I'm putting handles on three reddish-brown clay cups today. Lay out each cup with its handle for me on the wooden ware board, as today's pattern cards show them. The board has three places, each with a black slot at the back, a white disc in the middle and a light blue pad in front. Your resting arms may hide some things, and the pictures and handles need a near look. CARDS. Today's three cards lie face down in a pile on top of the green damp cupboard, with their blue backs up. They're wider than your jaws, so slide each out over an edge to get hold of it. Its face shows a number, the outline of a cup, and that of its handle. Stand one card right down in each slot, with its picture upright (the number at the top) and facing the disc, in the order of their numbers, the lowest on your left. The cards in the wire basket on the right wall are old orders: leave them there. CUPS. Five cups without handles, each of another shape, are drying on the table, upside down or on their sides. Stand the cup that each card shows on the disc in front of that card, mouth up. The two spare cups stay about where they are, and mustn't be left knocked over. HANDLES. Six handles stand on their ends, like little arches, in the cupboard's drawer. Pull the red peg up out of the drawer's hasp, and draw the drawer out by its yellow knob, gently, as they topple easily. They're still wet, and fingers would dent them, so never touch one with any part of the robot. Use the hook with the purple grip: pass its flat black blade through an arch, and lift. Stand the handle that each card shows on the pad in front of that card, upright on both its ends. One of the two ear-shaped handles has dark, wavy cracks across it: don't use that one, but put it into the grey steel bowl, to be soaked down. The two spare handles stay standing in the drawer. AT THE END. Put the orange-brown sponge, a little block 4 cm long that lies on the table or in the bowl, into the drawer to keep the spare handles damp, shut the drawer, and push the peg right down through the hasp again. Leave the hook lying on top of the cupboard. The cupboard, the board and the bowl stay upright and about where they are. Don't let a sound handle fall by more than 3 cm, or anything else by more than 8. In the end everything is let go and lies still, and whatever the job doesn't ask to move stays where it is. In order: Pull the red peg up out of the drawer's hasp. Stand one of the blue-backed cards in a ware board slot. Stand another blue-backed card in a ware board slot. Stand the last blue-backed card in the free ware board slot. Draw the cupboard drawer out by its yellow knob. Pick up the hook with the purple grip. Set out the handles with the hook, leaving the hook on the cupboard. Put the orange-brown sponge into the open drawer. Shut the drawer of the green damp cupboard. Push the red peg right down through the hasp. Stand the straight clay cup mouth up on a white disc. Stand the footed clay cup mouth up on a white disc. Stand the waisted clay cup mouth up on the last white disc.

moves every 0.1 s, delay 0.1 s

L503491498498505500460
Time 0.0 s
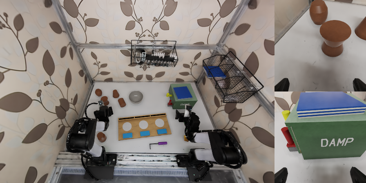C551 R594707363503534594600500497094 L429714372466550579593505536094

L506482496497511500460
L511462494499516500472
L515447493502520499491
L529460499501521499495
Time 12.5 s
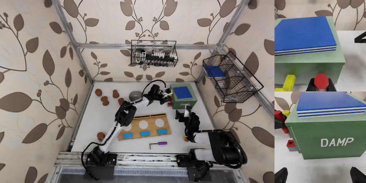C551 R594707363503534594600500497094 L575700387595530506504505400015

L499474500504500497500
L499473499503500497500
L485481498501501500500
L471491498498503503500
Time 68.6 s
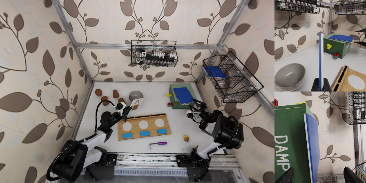C551 R609691372456504590505400507073 L492674353575499566566500425005

R494508506506491495500
R494508505504493496500
R493508505502494498500
R492509505500495499500
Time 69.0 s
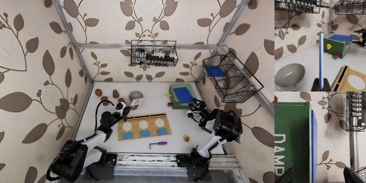C551 R609691375450500586500400500073 L492674353575499566566500425005

R493510505499496500500
R494511505498496501500
R495512505498496501500
R496511502497497501500
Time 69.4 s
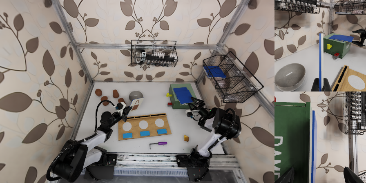C551 R607692378447499585499400497073 L492674353575499566566500425005

R496510500497498501500
R496510500497499501500
R497510500497499501500
R496510500497499501500
R496510500497499501500
R497509500497499501500
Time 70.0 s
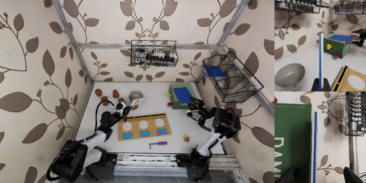C551 R607692378445499584498400497073 L492674353575499566566500425005

R499507499497500501500
R500505499
R501504499
R501502499
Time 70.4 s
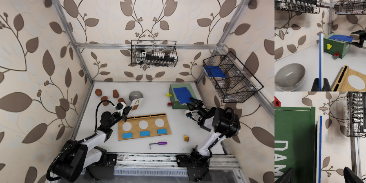C551 R606694378444500583499400499073 L492674353575499566566500425005

R501501499
hold
hold
hold
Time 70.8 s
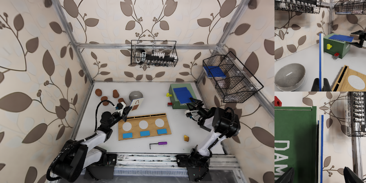C551 R606694378445500583499400500073 L492674353575499566566500425005

R500500499500500500460
R500500499500500500460
R501499499500500500460
R501499499500500500467
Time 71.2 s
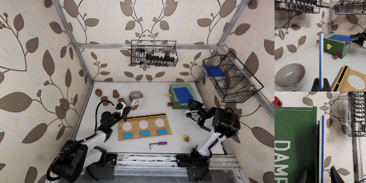C551 R606695378445501583499400500029 L492674353575499566566500425005

R501499500500500500476
hold
hold
hold
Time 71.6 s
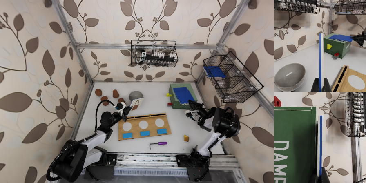C551 R606694378445500583499400499004 L492674353575499566566500425005

R500496496496502503497
R499491492493504505497
R486481489489504510497
R475473490486502514497
R465473493485500516497
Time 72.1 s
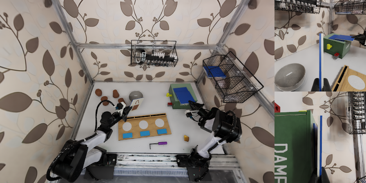C551 R604691375447504585504400507004 L492674353575499566566500425005

R460479496485499517497
R468491497485500516497
R469494497484500517497
R467489497484499517497
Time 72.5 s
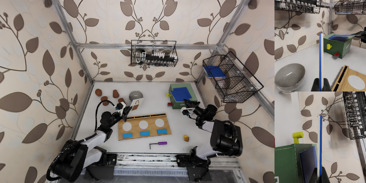C551 R591684373444507583517404520004 L492674353575499566566500425005

R474487498490499513497
R476479500492499514497
R478473504492499515497
R473471503490497518497
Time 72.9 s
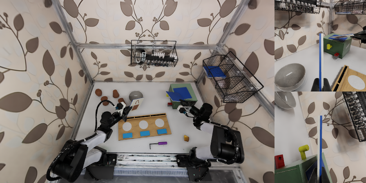C551 R582683372441511580530411534004 L492674353575499566566500425005

R472470501489496519497
R475473501488497520497
R475475500488497521497
R475473501488497521497
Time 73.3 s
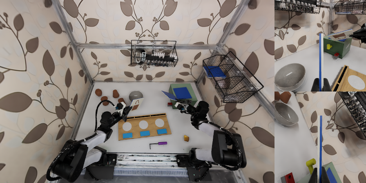C551 R573679371436512576543423548004 L492674353575499566566500425005

R475471501489497521497
R475468501489497521497
R475467501490497521497
R475470503490497522497
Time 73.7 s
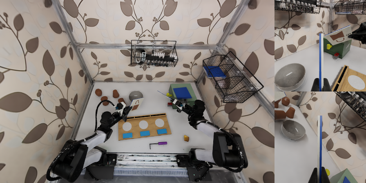C551 R565678370431513571554443562004 L492674353575499566566500425005

R475472505490497522497
R474471505490497522497
R474469505491497522497
R482469505497498517497
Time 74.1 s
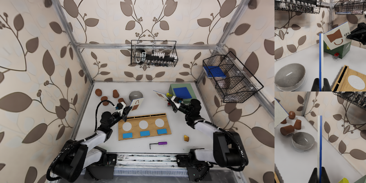C551 R557677369427512567560466572004 L492674353575499566566500425005

R484468504499498516497
R485469504500497514497
R483469502500496514497
R484469502502497512497
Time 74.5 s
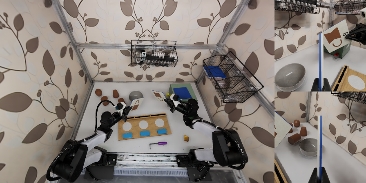C551 R552675368424510564563483576004 L492674353575499566566500425005

R486470502504497510497
R488471503506497508497
R489472503507497507497
R488472502507497506497
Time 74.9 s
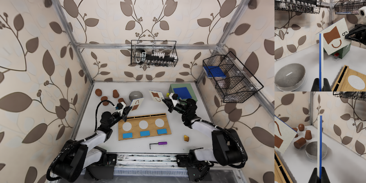C551 R548674368422509562562493578004 L492674353575499566566500425005

R487471501508496506497
R490471503509497505497
R493473504509498504497
R495474504510499504497
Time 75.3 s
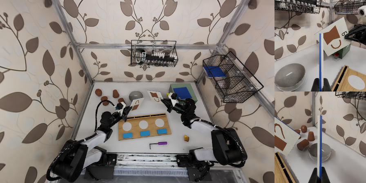C551 R546674367421508560560496580004 L492674353575499566566500425005

R495474503510499504497
R496474503510499503497
R496475503510499503497
R497477503509499503497
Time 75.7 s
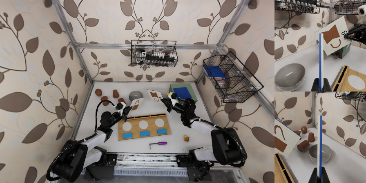C551 R546672367420506560560495580004 L492674353575499566566500425005

R498483502507499502497
R499490501505500501497
R499495500
R499498500
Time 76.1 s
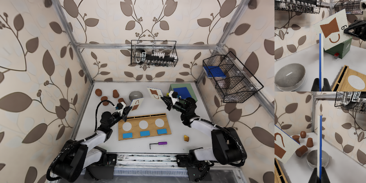C551 R545667368420501560560491580004 L492674353575499566566500425005

hold
hold
hold
L505499499500504505495
L510499499500508509495
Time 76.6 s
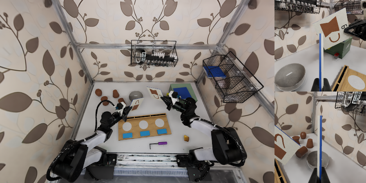C551 R545667368420500560560490580004 L492674353575500566566500425005

L514508500496511514495
L516522500491513519495
L516530499487514522495
L516533497485514524495
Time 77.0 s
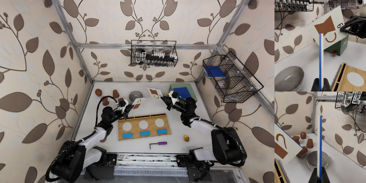C551 R545667368420500560560490580004 L496672355580508559559507419005

L515532495485514524495
L514532494485515524495
L512534495485513525495
L510535496485511526495
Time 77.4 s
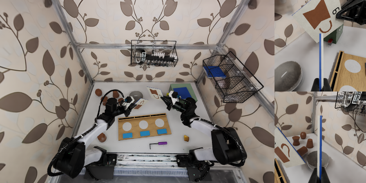C551 R545667368420500560560490580004 L501675358582530549548511413005

L509533494485512526495
L508532493485512526495
L507531492485513525495
L506532490485513525495
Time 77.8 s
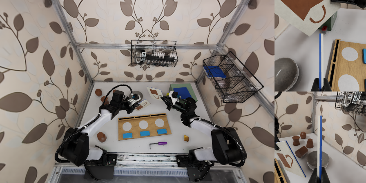C551 R545667368420500560560490580004 L506678360578551536536512407005

L506531488484513526495
L505530487484513526495
L506527489485512524495
L504526490485510522495
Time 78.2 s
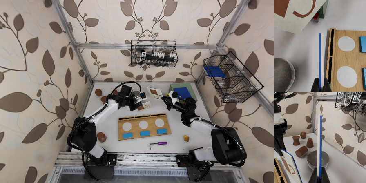C551 R545667368420500560560491580004 L511682362568569522522510403005

L499524488487507518495
L495526485489505513495
L491527483490503509495
L492526485492502506495
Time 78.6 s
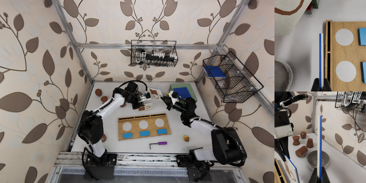C551 R545667368420500560560491580004 L514685362560579514514507401005

L494527486492502505495
L494529486492502505495
L496528487493502505495
L497528488493502504495
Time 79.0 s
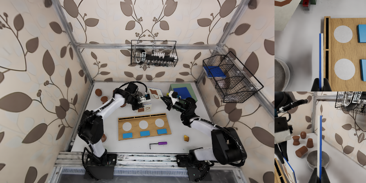C551 R545667368420500560560491580004 L513687361559580513514506401005

L497526488493502504495
L496524489493502504495
L496521489494501504495
L495519489494501503495
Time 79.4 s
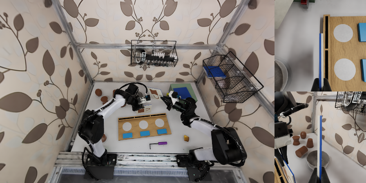C551 R545667368420500560560491580004 L513689361558580512513506401005

L495519488494501503495
L495518489493501503495
L496514490494501503495
L497509493496501502495
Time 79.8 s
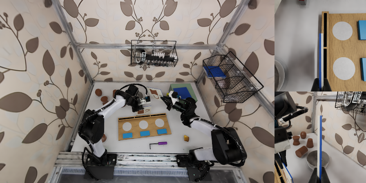C551 R545667368420500560560491580004 L513692360557581511513504401005

L498506493496501501495
L499504495497501501495
L500502497
L500500498
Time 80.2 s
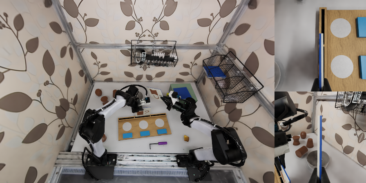C551 R545667368420500560560491580004 L512694358555583508513501401005

L501498499
L502497500
L502497500
L502497501
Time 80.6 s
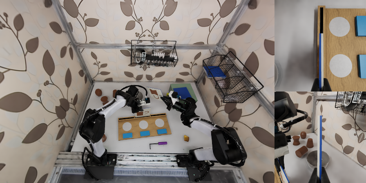C551 R545667368420500560560491580004 L512695358555583507512500401005

L501497501
L501497501
L501498501
L501498501
L501498501
L501498501
L501498502
L501498502
L500498502
L500498501
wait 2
L500503501
L500507501499500501495
L500509501
L500511501497500502495
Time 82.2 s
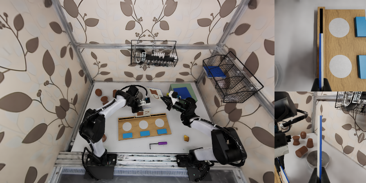C551 R545667368420500560560491580004 L512695358555583507512500401005

L500513501497500502495
L500511501
L500510500
L500511500497500502495
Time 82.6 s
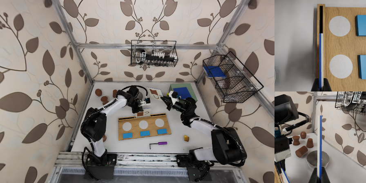C551 R545667368420500560560491580004 L512697358555584505512498401005

L500511500497500502495
L499511500
L499511499
L499511499
L499511499
L499511499
L499511499
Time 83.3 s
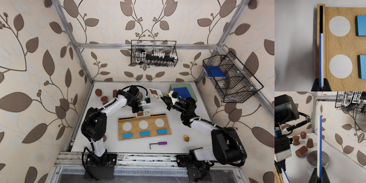C551 R545667368420500560560491580004 L512697358554584505512498401005

L499511499
L500504499500500500495
L500497499502500499495
L500491498503500499495
L499486498505500498495
L499487498505500498495
L499487498505500498495
L499487498504500498495
L499488498504500498495
L499488498504500498495
L499490498504500499495
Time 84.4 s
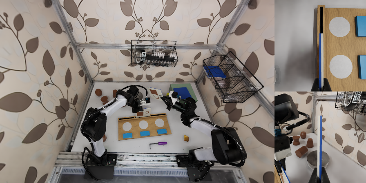C551 R545667368420500560560491580004 L512696358555583506512499401005

L499495498
hold
L498504500
L498504501
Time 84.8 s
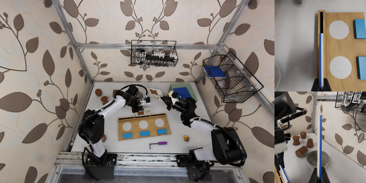C551 R545667368420500560560491580004 L513693358557582508511502401005

L498503501
L498503501
L498502500
L499502500
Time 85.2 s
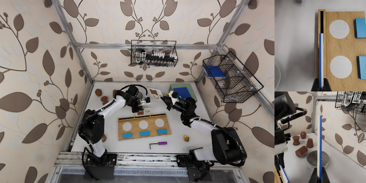C551 R545667368420500560560491580004 L513693358556582508512502401005

L499502500
hold
L500502499
L500502499
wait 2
L499504500
L499507499499500501495
L498509499498500502495
L498508499
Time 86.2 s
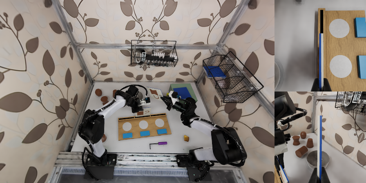C551 R545667368420500560560491580004 L512693358556583508512502401005

L499507500
L499505500
L500505500
L500505500
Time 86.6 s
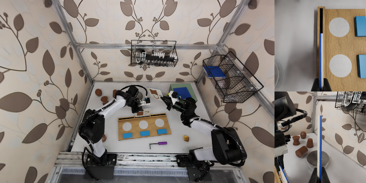C551 R545667368420500560560491580004 L512694357555583507512501401005

L500504500
L500504500
L500502500
hold
hold
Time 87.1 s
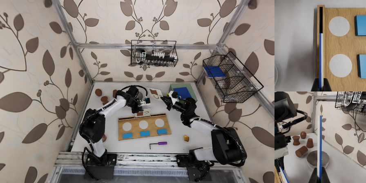C551 R545667368420500560560491580004 L512695357555584507512500401005

hold
L500504500
L500507500499500501495
L500508500
L500508501498500501495
L500509501
L500510501
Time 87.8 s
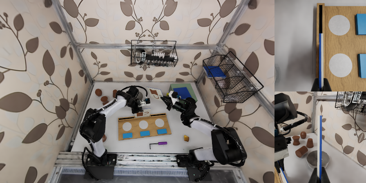C551 R545667368420500560560491580004 L512696357554584506512500401005

L501512500497501502495
L501514500497501502495
L501514500497501502495
L500514500497500502495
L500514500497500502495
L500514500497500502496
L500514500497500502495
L500514500497500502495
L500514500497500502496
L500514500497500502495
L500507501499500501495
L500500501500500500495
L500495500502500499495
L500490500503500498495
L500490500503500498496
L500491500503500498495
L500491500503500498496
L500491500503500498495
L500491500503500498495
L500491500503500498495
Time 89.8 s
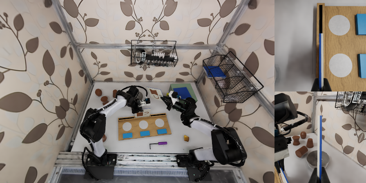C551 R545667368420500560560491580004 L512696357554584506512499401005

L500491500503500498495
L501491500
L501493501
L501496502
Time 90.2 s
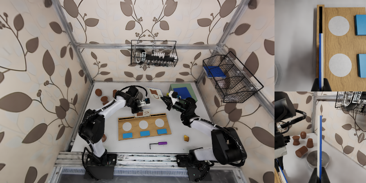C551 R545667368420500560560491580004 L512695357555583508512501401005

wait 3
L501504500498501501495
L501508501
L501511501497500502495
L501513501496500502495
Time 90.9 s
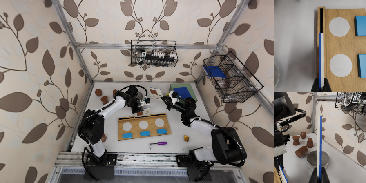C551 R545667368420500560560491580004 L512694357555583508511502401005

L501516501495500503495
L501517501495500503495
L501516501495500503495
L500514501496500502495
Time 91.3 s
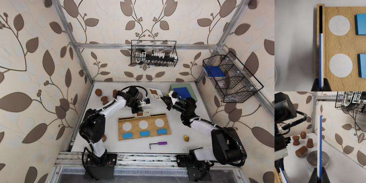C551 R545667368420500560560491580004 L512696357554584507511501401005

L500512501496500502495
L500512500496500502495
L501511500496500502495
L501511499496500502495
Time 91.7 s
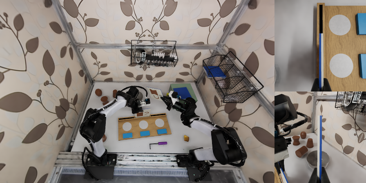C551 R545667368420500560560491580004 L512697358554584506511500401005

L500510499496500502495
L500510500496500502495
L500508500497500502495
L500504498
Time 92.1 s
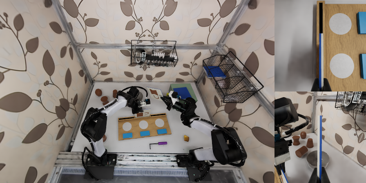C551 R545667368420500560560491580004 L512699358553584505511499401005

L499501498
L499501498
L499501498
L499501498
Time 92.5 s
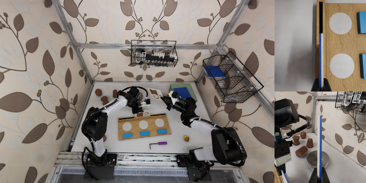C551 R545667368420500560560491580004 L512699358553585505511498401005

L498501498
L498501498
L499501498
L499501498
L499501499
hold
R507510501497495496497 L499501499499500500535
R514519502494491491497 L499501499499500500535
R525523506491488486497 L500500501500500499524
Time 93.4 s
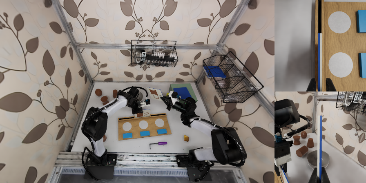C551 R545668368419502558558490581004 L511700357552585503511496401026

R534524509490487484497 L503498504
R525521503490487487497 L503498504502500498500
R521523498489486488497 L500483502502500497500
R520525495488486488497 L496469501502500495500
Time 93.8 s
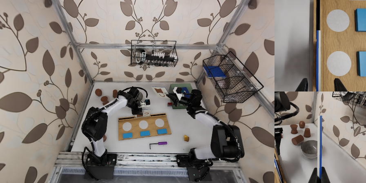C551 R557669375417515554552485584004 L511700356551586502511495401038

R521522496489487489497 L494458499501499494500
R523521496488489487497 L488449500503496493500
R521524493487489485497 L483444498504493493500
R516523490487489486497 L482447497503492493500
